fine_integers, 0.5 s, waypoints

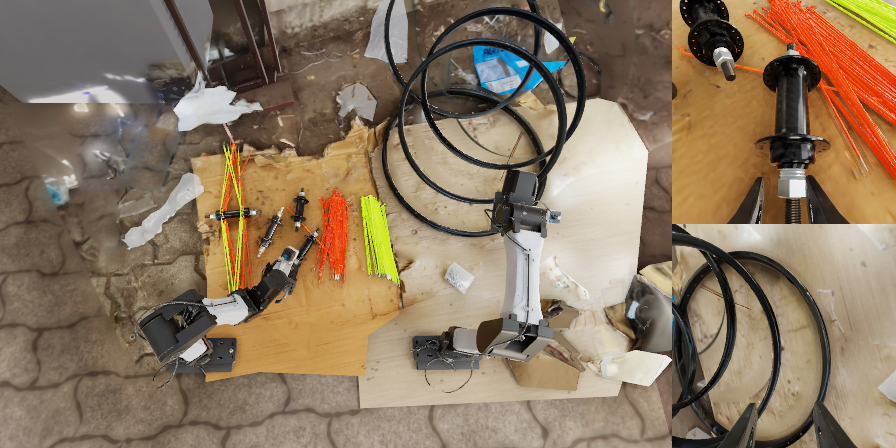R 346 -485 240, 36 -39 -85, -90 9 -42, 41. L 255 99 16, 67 -42 -61, -52 -85 1, 32. Camera 7 -10 1170, 31 -2 -95, -1 -100 2
34632,-48534,24010,-19244,22953,-8547,4150,25535,9902,1628,25201,-6984,12309,3230

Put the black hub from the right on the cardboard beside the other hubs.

34613,-48532,23984,-19244,22953,-8547,4192,24638,12001,3808,25912,-6678,12647,3265
